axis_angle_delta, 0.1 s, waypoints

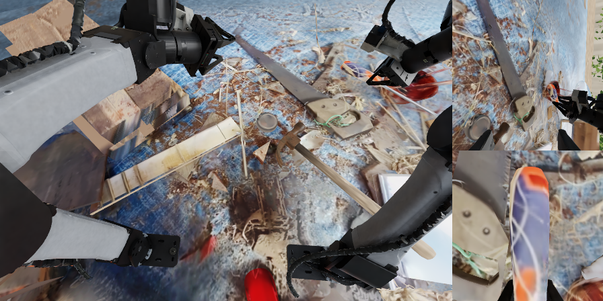R 464 -361 114, 27 27 -92, 81 -58 7, 25. L 440 40 223, 56 -66 -50, 15 -52 84, 54. Camera 51 -4 567, 37 6 -93, 7 -100 -4

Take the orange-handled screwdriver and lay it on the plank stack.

right position: -2.2 7.8 4.6; rotation: 0.72 0.51 -0.46 20.5; gripper: 0.0
left position: 0.0 0.0 0.0; rotation: -0.96 -0.12 0.24 0.3; gripper: 5.4
